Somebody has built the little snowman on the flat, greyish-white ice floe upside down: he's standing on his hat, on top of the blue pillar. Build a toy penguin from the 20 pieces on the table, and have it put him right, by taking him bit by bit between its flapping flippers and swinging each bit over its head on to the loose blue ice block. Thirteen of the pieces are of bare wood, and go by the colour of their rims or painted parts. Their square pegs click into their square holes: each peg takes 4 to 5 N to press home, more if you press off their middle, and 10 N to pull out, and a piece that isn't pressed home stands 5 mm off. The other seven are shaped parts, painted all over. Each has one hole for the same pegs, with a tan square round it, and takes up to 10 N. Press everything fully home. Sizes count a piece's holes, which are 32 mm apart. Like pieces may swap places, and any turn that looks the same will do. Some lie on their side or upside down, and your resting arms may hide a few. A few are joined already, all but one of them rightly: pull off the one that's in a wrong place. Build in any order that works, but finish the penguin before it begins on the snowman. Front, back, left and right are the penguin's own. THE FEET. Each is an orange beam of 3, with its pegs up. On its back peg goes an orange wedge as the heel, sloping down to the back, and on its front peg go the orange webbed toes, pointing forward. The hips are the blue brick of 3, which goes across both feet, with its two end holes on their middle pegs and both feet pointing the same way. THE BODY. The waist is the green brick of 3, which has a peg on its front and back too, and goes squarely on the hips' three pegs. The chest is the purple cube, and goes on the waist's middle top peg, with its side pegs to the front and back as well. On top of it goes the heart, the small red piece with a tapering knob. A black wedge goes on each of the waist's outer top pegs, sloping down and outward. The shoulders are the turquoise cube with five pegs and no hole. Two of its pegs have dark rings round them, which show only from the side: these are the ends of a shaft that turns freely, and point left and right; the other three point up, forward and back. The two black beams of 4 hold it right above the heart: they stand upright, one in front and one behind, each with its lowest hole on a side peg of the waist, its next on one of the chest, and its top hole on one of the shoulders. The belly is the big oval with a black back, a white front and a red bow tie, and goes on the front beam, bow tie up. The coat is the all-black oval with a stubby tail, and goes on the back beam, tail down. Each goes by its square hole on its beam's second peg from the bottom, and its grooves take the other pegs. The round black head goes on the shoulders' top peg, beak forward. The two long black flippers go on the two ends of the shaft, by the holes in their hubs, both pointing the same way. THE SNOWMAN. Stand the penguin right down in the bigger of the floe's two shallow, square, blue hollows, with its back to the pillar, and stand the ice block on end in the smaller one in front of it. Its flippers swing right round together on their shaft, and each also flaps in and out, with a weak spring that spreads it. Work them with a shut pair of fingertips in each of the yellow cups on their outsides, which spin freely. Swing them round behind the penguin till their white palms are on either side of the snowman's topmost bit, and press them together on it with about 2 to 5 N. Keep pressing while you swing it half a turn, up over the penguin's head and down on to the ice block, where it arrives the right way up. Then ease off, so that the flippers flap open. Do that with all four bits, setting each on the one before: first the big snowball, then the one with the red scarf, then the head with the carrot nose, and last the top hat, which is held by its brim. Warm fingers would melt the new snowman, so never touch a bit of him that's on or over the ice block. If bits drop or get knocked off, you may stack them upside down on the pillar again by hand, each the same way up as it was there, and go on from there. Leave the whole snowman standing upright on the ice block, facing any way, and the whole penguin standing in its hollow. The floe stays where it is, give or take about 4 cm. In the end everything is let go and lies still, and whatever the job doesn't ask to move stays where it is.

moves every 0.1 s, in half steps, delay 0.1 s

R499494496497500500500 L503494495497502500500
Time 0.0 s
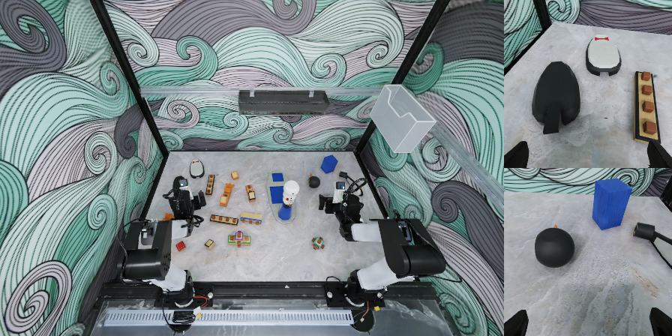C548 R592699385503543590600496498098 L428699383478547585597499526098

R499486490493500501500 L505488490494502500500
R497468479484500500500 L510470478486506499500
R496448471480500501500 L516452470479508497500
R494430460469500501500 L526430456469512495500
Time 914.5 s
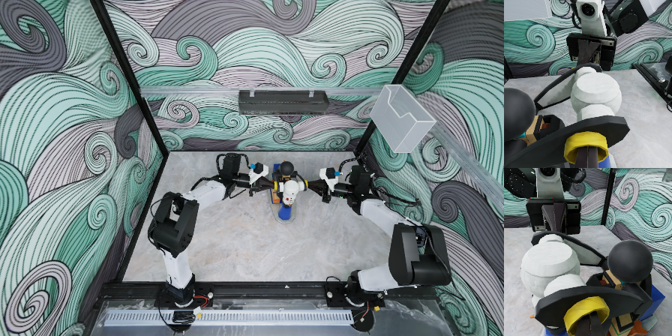C548 R553663374407515533532490594000 L520664372599517496495503400000

R488502489498492501500 L515500495
R488502489497492503500 L513500497
R488502489497492503500 L513500497
R488502489497492503500 L513500497
R488502489497492503500 L513500497
R488502489497492503500 L513500497
R488502489497492503500 L513500497
R488502489497492503500 L513500497
R489502491498492501500 L513500497
R489502491498494501500 L513500497
R489502491498494501500 L513500497
R489498494500492503500 L516498500
R487494498501492502500 L515496503
R487486506504492502500 L515486511507498499500
R488480513504492502500 L516476518509498498500
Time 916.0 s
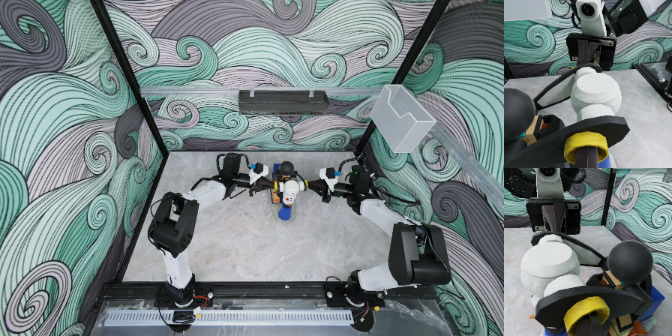C548 R553663375407514533532490594000 L520664372598517496496504400000

R486472520508492501500 L514470528510496496500
R486468523508492501500 L513472531512498495500
R486480515506494500500 L514482525507500496500
R485484513504494502500 L512486524507500496500
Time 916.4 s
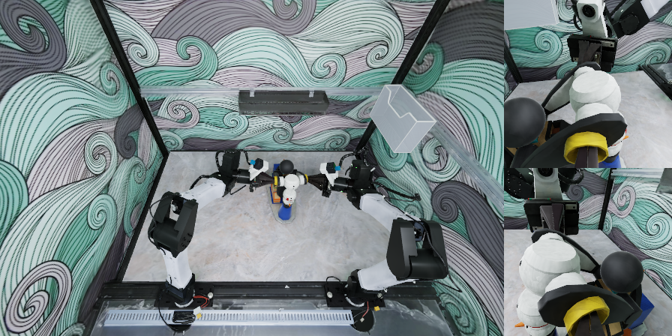C548 R553659379406513533531486594000 L520660376599516500498508400000

R485484513506494500500 L514488525506500498500
R485482516506494500500 L512484526507498496500
R483482514506494500500 L511484525507498496500
R483486504503494500500 L510488518506498498500
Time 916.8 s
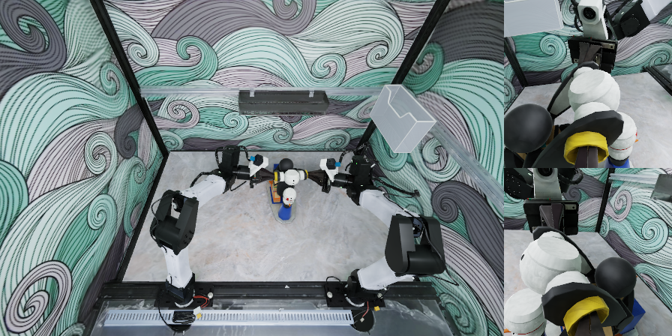C548 R553657382406512533531483593000 L521658379599515500499510401000

R484488500503494500500 L510490512506498498500
R485490495503494500500 L511494509
R485494492500494500500 L511494506
R485494492500494500500 L511496506
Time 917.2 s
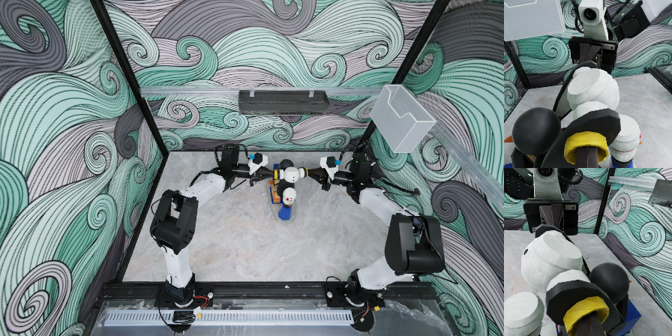C548 R552655383406511533531481593000 L520656380599514501500512401000

R485494492500494500500 L511496506
R485494492500494500500 L511496506
R485494492500494500500 L511496506
R485494492500494500500 L511496506
R485494492500494500500 L511496506
R485494492500494500500 L511496506
R485494492500494500500 L511496506
R485494492500494500500 L511496506
R485494492500494500500 L511496506
R485494492500494500500 L511496506
R485494492500494500500 L511496506
R485494492500494500500 L511496506
R486492493 L509492511504500499500
R487492498 L509488516506498498500
R489490499500496500500 L509486519507498496500
R489496496 L509492516506498498500
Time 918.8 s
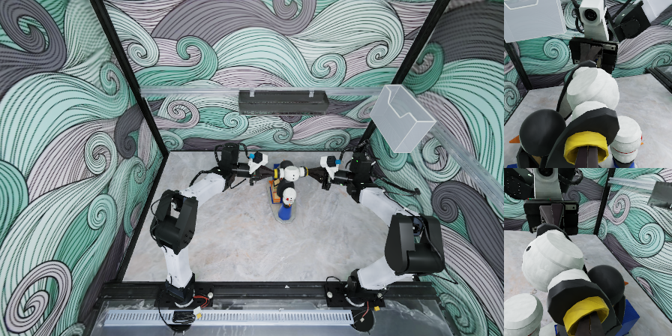C548 R552654384406511533531480593000 L520655380599513502500513401000

R489500494 L509496513
R489500494 L509496513
R489500494 L509496513
R489500494 L508496512
R489500494 L508498512
R489500494 L509498511
R489500494 L509498508
R489500494 L510500505
R489500494 L510500505
R489500494 L510500505
R489500494 L510500505
R489500494 L510500505
R489500494 L510500505
R489500494 L510500505
R489500494 L510500505
R489500494 L510500505
R489500494 L510500505
R489500494 L510500505
R489500494 L510500505
R489500494 L510500505
R489500494 L510500505
R489498499 L509498516
R488496508500496500500 L509494526506498498500
R487492519 L509492537506496498500
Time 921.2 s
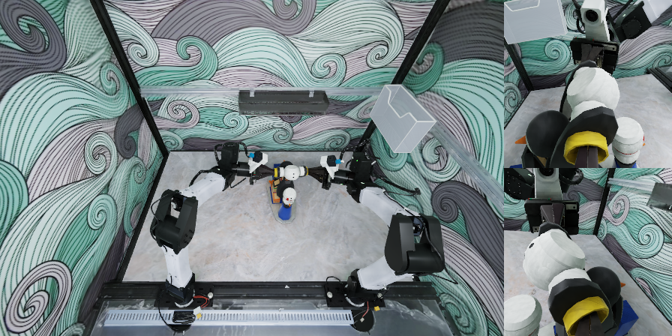C548 R552653384406511534531480593000 L520655381599513502500513401000

R487492525503496500500 L510492545509496498500
R486490533 L508492552509494498500
R484492540503494500500 L506494556509494498500
R482494547 L504498563509492498500
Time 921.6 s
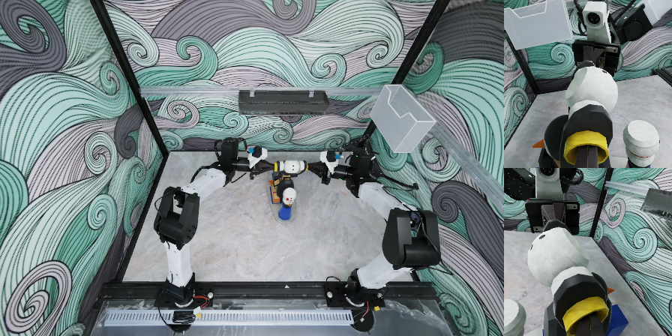C548 R553651389406510534531476592000 L520652387599511503501517401000

R484498551502494499500 L502502564506492498500
R484506551 L504508565506494498500
R484510551500494500500 L504514565504494499500
R482518550497494500500 L502522564504496499500
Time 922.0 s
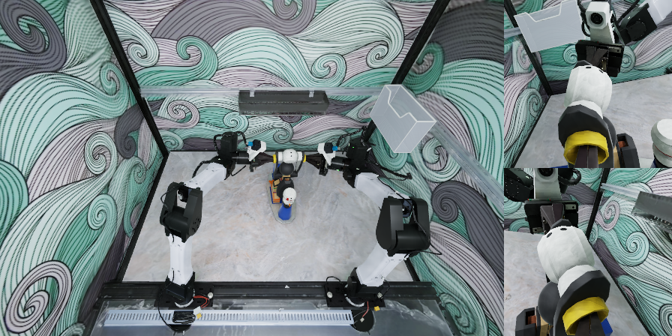C548 R552649399406509533530474592000 L520651396599509508505521402000

R482524550497494500500 L501528562
R481532548497494500500 L501534560502496499500
R481536545496494501500 L500540558
R481544543494494500500 L500546555500496500500
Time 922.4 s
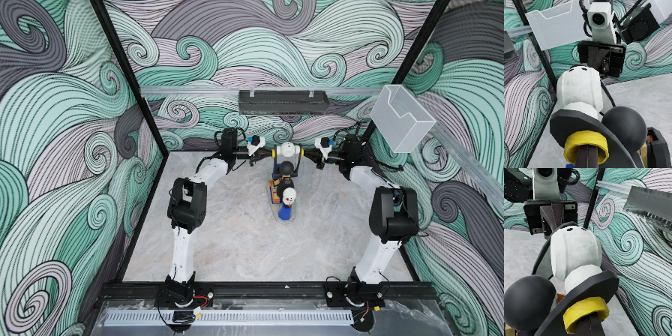C548 R551652409406509533530473592000 L519653406599508510508524403000

R483548541493494501500 L502552554
R483552538490494501500 L502556548496496501500
R485554534490494501500 L504560544496496501500
R485554532490494501500 L503562540494498502500
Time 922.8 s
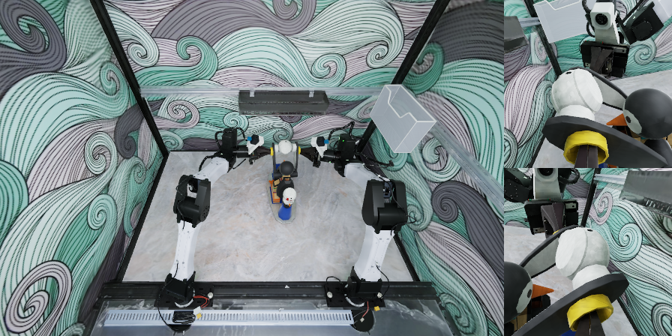C548 R551657416406509532529474592000 L518658413599508512510524403000

R487556527487494500500 L505564536493498501500
R487558522487494500500 L504566529491500502500
R486560517487494500500 L503568524491500502500
R487562509487496500500 L504568517490500504500
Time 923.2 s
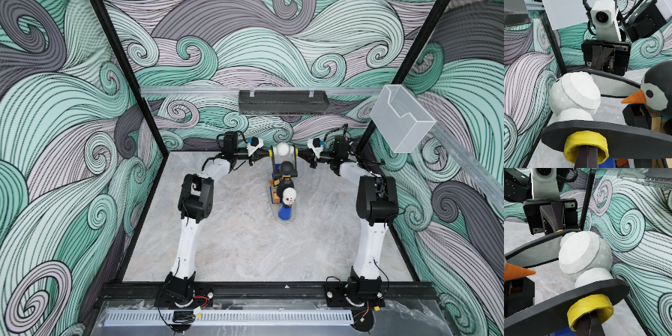C548 R550667422406511531529479594000 L518668420598510514512520403000

R487560503486496502500 L505566512489500502500
R487544498490496501500 L504552507491500502500
R488538495490496501500 L503546503491502502500
R488536492490496501500 L503544503491502502500
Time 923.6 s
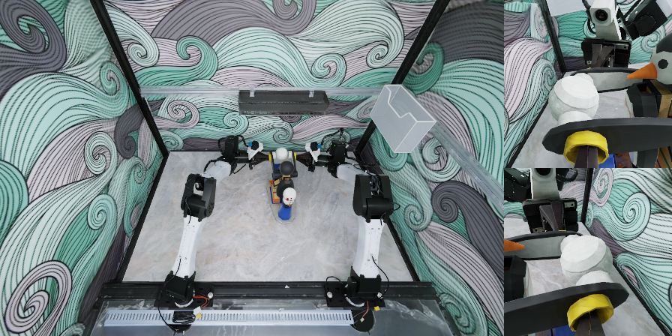C548 R550675423406513531529485595000 L518676421598512514512515402000

R488538492490496501500 L503546500491502502500
R488534492490496501500 L503542500491500502500
R488532489490496501500 L503538500491500502500
R488532489490496501500 L503538497491500502500
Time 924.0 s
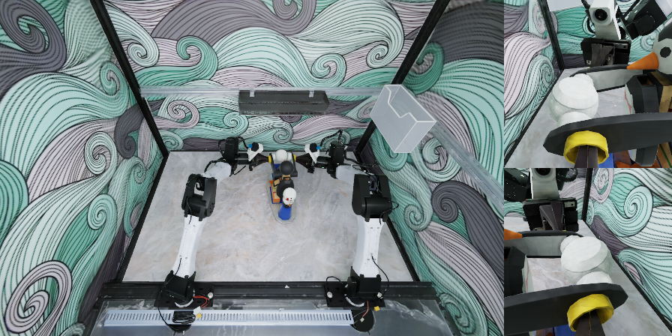C548 R550678423406513530529487595000 L518679421598513513511514402000

R488536489490496501500 L503542497491500502500
R488536486490496501500 L503542495491500502500
R488534486490496501500 L503540495491500502500
R488526489492496499500 L503534497494500502500
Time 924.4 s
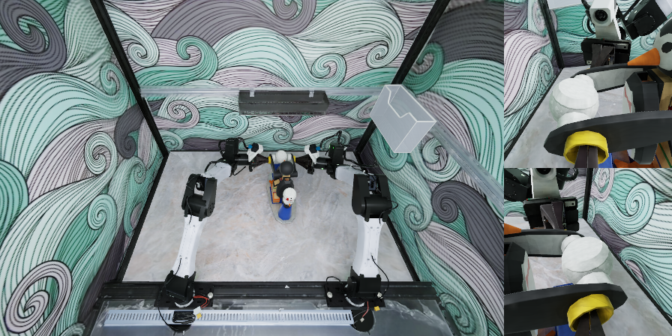C548 R550679423406514530528488595000 L518680421598513513511513401000

R489520491493496501500 L504528499
R489518491493496501500 L506526495494502502500
R489518491493496501500 L508526491494502502500
R489518491493496501500 L508526491494502502500
R489518491493496501500 L506526492494502502500
R489516491494496500500 L508526491494502502500
R489516491494496500500 L508524491494502502500
R491514492496496501500 L506522492
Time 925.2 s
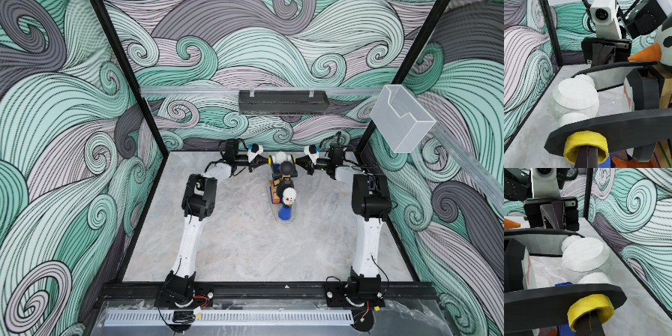C548 R550681423405514530528490595000 L518681420598514513512511401000

R491512492 L508520493
R491510492 L508520493
R491510492 L508518493
R491510492 L508518493
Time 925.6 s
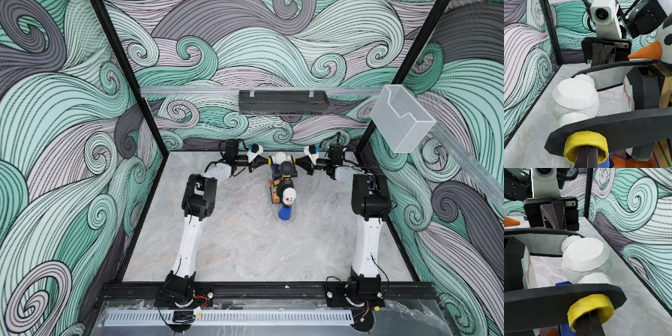C548 R550681423405514529528490595000 L518682420598515513512510401000

R491508492 L508518493
R491508492 L508518493
R492506494 L509516492
R492504494 L508516493
R492504494 L508516493
R492502494 L508516493
R492502494 L508514493
R492502494 L508514493
R492502494 L509514495
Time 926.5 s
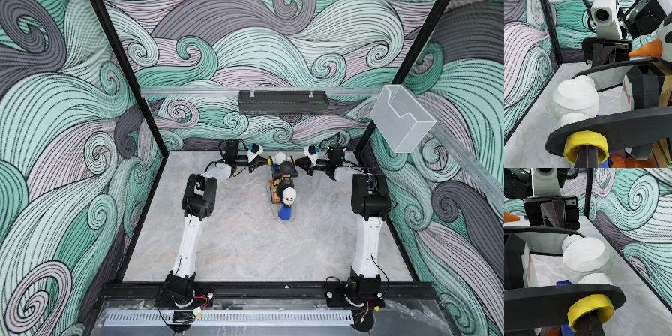C548 R550682422405514529528491596000 L518682420598515513512509401000

R492500494 L509512495
R492500494 L509512495
R492500494 L509512495
R492500494 L509512495
R492500494 L509512495
R493500495 L506512495
R493498495 L507510496
R493498495 L507508496
R493496495 L507508496
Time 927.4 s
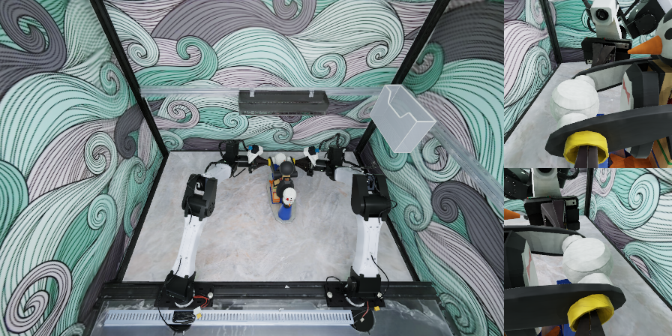C548 R550683422405515529528492596000 L518683420598515513511509401000

R493496495 L507508496
R493496495 L507506496
R493496495 L507506496
R493496495 L507506496
R493496495 L507506496
R493496495 L507506496
R493496495 L507506496
R493496495 L507506496
R495494497 L507510499
R496494498498498501500 L505512503
R496498495 L507514502498500501500
R496500495497498500500 L506514500
R496500495 L506512500
R496500495497498500500 L506512500498498501500
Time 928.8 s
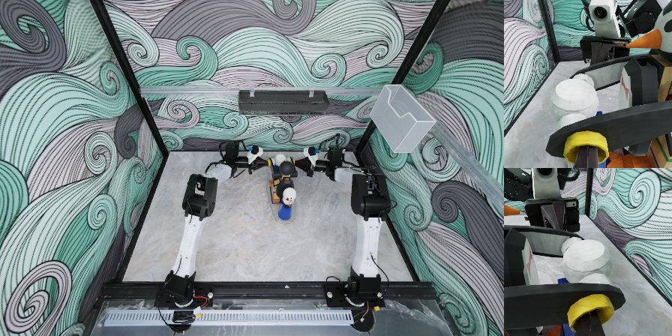C548 R550684422405515529528493596000 L518685420598515512510508401000

R495502494 L506516500
R496504493497498500500 L506518500496498501500
R496506493 L507520499
R496506493497498500500 L507520499
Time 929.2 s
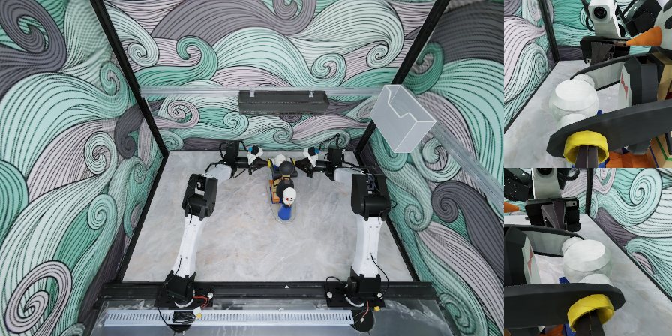C548 R550685421405515529528494596000 L518685419598515511510507401000

R496506493 L507520499497498503500
R495506494497498500500 L507518499
R498506494 L506520498494498502500
R496506493497498500500 L506520498494498502500
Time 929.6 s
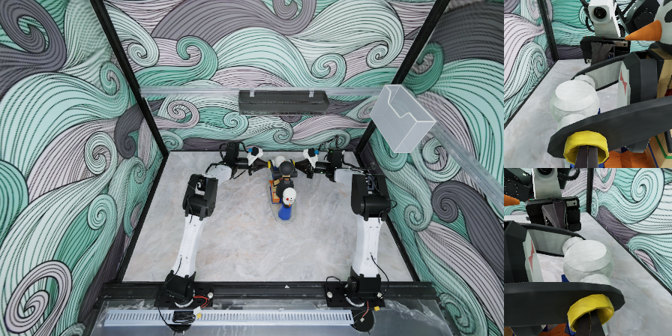C548 R550686421405516528528496596000 L518686419598515511510507401000

R496508493 L507522496494498502500
R496508493497498500500 L507522496494498502500
R496504495 L509516495
R496500495 L510510494
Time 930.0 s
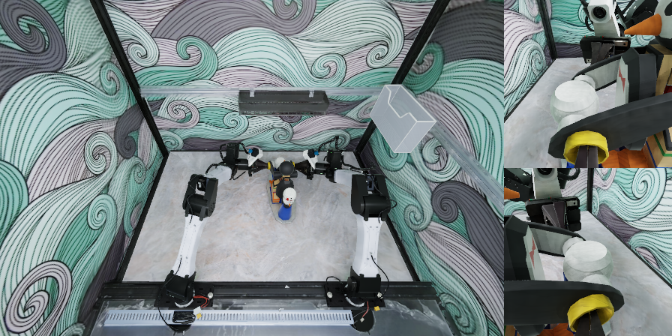C548 R550687420405516528528498596000 L518688418598516511510506401000

R497496497 L509506495
R496494498 L510506496
R496494498 L510504496
R496494498 L510504496
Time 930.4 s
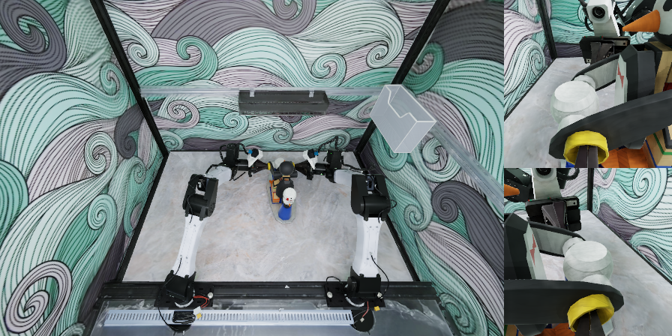C548 R550688420405517528528499596000 L518688418598516511510506401000

R496494498 L510504496
R496494498 L510504496
R497494497 L510504496
R497494497 L510504496
R496494498 L510504496
R496494498 L510504496
R496494498 L510504496
R496494498 L510504496
R496494498 L510504496
R505496503503502500500 L501506502495496504500
R514496507502504499500 L494508505495494504500
R523498512503506497500 L485506510494492502500
R532498515503510497500 L478506514494492502500
R537498515502510499500 L472506514494492502500
R546496516502510499500 L465504514494494500500
R550496515503510500500 L458502513494496500500
R556494515501510502500 L452500512493498498500
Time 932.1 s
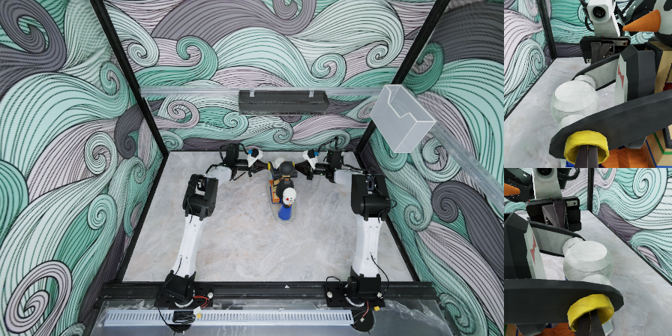C548 R550688420405516528528498596000 L518688418598516511510506401000

R560494517501510502500 L451500511493498498500
R563494517503512500500 L451498508492500497500
R561492519503512500500 L454498508492500497500
R558492518503512500500 L459498504493500498500
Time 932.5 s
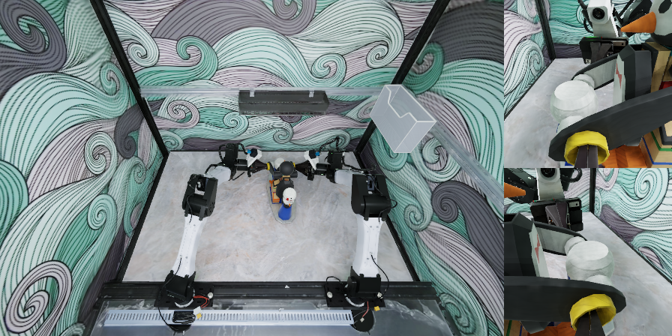C548 R551688419405515526527499596000 L516688418598515509508505400000

R551494516503512500500 L464498502493500498500
R548494516502512499500 L469498501493500498500
R543492513503510500500 L473498499493500498500
R539490514503508500500 L477494498
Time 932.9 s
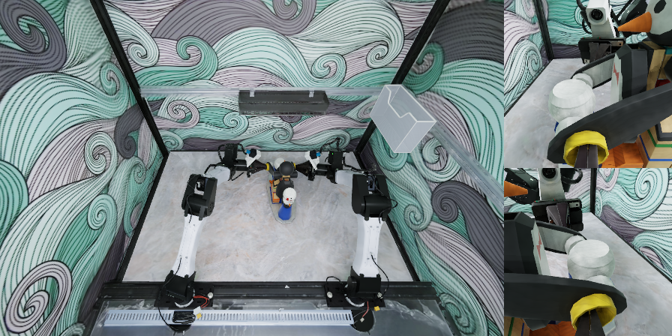C548 R551688419405515526526500597000 L516688417599514508507504400000

R533488511503506500500 L480494499496500498500
R529486512504506499500 L483490499496502498500
R529488512504506499500 L484488500
R533486514504508499500 L481488503
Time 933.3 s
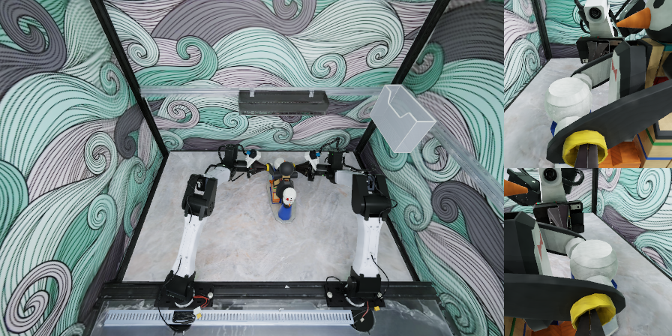C548 R550688418404514524525500597000 L516689416599514507506504400000

R538486517504510499500 L477488504
R541488520504510499500 L476488505
R541488520506510498500 L476488505
R541488520506510498500 L476488505
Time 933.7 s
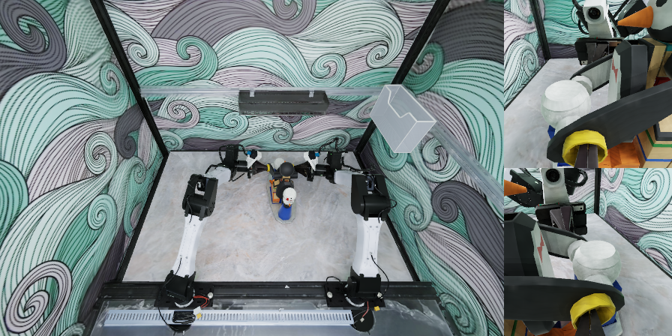C548 R549688417404514523524501597000 L517689416599514506506503400000

R541488520506510498500 L476488505
R542488521506512498500 L477488507
R542486521506512498500 L483488504
R542486521506512498500 L485488505
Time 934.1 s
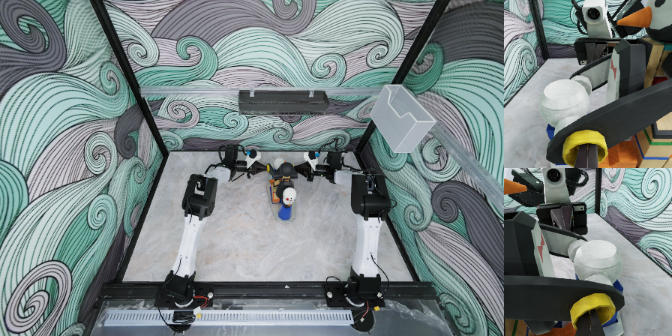C548 R549688417404514523523501597000 L516689416599514505505502400000

R542486521506512498500 L490488506
R542486521506512498500 L490488506
R542486521506512498500 L490488506
R542486521506512498500 L490488506
R542486521506512498500 L490488506
R540486521506510498500 L490488506
R531486518506510498500 L492488507
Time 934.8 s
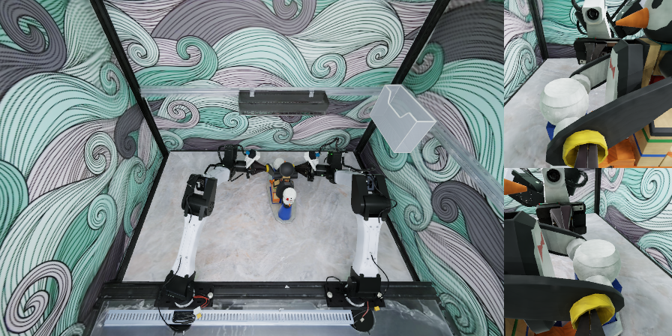C548 R550688417404514523524501597000 L516689415599514504504501400000

R520486514506506498500 L495488504
R510486512506504498500 L501488502
R506486510506504498500 L503488500
R506486510506504498500 L503486500
